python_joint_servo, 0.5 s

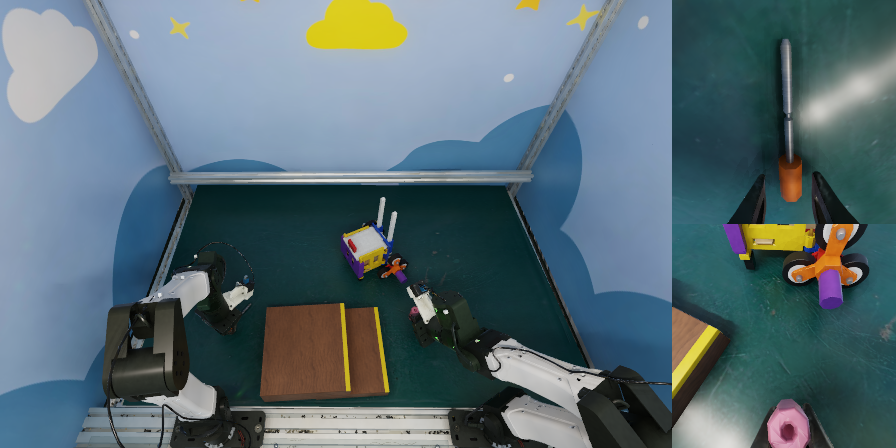R joints 32 65 17 3 1 1, 249 -157 51, 62 35 -71, 50 -86 1, 20. L joints 7 89 46 -47 0 41, 233 334 18, -1 0 -100, -56 -83 0, 31. Camera -126 36 892, 63 1 -78, 0 -100 -1
right.servo_j([0.564, 1.138, 0.299, 0.058, 0.013, 0.010])
right.gripper.move(0.020)
left.servo_j([0.115, 1.562, 0.805, -0.819, -0.002, 0.715])
left.gripper.move(0.031)

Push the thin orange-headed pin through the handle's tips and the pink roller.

right.gripper.move(0.000)
left.servo_j([0.111, 1.564, 0.796, -0.813, -0.008, 0.701])
